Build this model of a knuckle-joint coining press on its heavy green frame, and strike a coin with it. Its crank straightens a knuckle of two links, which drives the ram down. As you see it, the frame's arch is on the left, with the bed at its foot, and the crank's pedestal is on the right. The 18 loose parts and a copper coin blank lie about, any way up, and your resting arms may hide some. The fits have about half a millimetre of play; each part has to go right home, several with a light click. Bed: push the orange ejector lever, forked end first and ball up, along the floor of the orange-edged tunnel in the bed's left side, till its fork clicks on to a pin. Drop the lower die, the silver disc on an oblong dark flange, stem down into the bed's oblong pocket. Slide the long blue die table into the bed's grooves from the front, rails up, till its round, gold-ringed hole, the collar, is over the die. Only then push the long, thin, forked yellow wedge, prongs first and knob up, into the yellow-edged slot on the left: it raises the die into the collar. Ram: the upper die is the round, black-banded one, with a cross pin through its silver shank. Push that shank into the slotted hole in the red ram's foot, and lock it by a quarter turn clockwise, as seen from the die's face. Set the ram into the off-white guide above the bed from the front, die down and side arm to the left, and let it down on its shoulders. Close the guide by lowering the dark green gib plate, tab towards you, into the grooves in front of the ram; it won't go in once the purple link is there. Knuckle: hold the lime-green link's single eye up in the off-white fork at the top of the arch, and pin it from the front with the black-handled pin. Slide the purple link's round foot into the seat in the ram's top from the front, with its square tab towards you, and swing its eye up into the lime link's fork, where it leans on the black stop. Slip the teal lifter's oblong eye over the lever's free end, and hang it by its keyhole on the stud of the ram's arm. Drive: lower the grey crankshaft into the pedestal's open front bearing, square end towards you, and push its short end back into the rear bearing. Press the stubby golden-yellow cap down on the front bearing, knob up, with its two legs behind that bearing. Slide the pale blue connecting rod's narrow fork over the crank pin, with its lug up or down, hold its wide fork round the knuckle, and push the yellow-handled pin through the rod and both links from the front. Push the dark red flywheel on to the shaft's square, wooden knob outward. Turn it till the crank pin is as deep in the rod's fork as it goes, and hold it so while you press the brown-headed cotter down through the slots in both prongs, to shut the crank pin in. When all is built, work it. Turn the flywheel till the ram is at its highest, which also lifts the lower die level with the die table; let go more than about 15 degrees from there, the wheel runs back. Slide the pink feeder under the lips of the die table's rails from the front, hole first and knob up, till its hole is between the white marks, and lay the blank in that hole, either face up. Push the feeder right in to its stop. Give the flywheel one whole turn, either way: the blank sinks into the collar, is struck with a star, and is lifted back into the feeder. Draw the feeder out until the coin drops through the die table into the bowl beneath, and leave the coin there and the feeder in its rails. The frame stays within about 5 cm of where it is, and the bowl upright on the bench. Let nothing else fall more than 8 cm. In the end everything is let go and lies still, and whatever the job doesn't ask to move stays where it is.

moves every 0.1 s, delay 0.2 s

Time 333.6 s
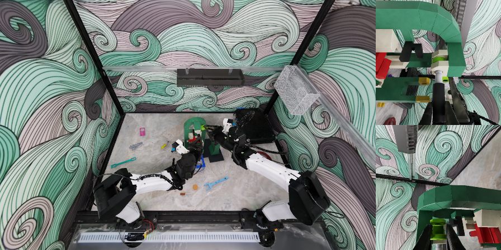C550 R525656378436514576524597503019 L517660361534500594500400500015

L498500502
L498500502
L498501501
L498500501
hold
R500500500500500500520 L498501501
R500500500500500500520
R500500500500500500517
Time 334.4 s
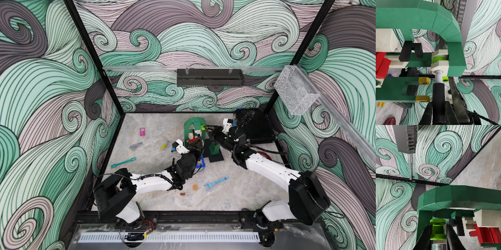C550 R525656378436514576524597503020 L517660361534500594500400500015

L499500497
L499500497
L499500497
R502500500 L499500497
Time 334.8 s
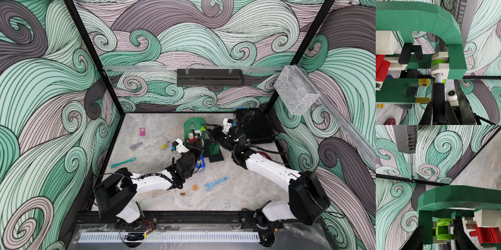C550 R525656378436514576524597503037 L517660362534500594500400500015

R505499499 L499500497
R507499496 L499501498
R508499492 L499501498
R510497488
R511494488
R511493490
R510496491
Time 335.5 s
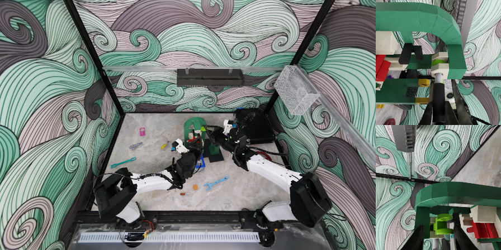C550 R526656375436514576524597503037 L517660362533500594500400500015

R509500491
R510501490
R510502490
R508502493
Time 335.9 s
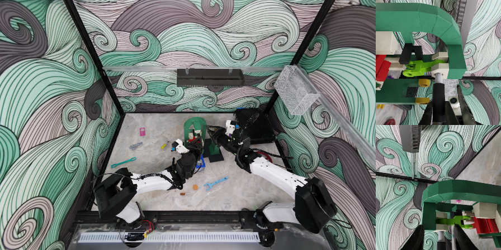C550 R528655373436512576523597504037 L517660362533500594500400500015

R506503496
R505503497
R505504498
R505503498
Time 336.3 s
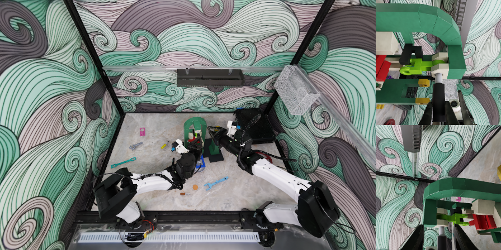C550 R529654372436512576523597505037 L517660362533500595499400500015

R504503498
R503502498
R502502498
R501501499
